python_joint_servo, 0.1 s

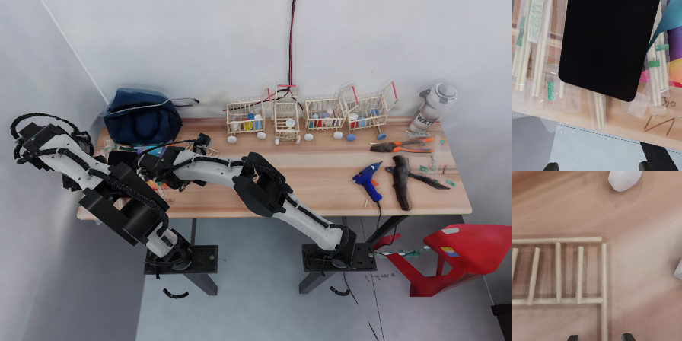R joints 68 144 126 -72 43 95, 286 176 51, 63 -26 -73, -43 -90 -5, 24. L joints 54 84 73 -70 7 38, 183 444 149, 18 4 -98, 26 -97 1, 46. Camera -193 18 894, 48 -1 -88, -1 -100 0
right.servo_j([1.189, 2.520, 2.197, -1.265, 0.749, 1.665])
right.gripper.move(0.024)
left.servo_j([0.936, 1.471, 1.268, -1.222, 0.124, 0.666])
left.gripper.move(0.046)

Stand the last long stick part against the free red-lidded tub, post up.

right.servo_j([1.178, 2.527, 2.176, -1.237, 0.744, 1.638])
right.gripper.move(0.026)
left.gripper.move(0.048)
